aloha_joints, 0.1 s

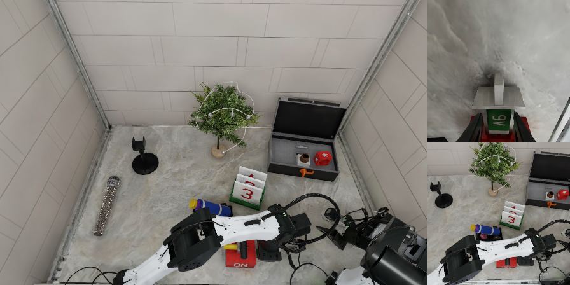R joints -44 84 27 -27 -55 -97, 233 -345 51, 61 53 -59, -75 63 -21, 42. L joints -72 135 111 -66 0 18, 139 -125 34, 1 0 -100, -100 2 -1, 37. Camera -129 54 922, 65 -1 -76, 0 -100 1
[-1.248, 2.363, 1.943, -1.153, -0.005, 0.321, 0.39, -0.774, 1.463, 0.467, -0.464, -0.960, -1.696, 0.44]

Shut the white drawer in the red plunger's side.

[-1.247, 2.351, 1.971, -1.207, -0.001, 0.322, 0.38, -0.774, 1.463, 0.467, -0.464, -0.960, -1.696, 0.44]
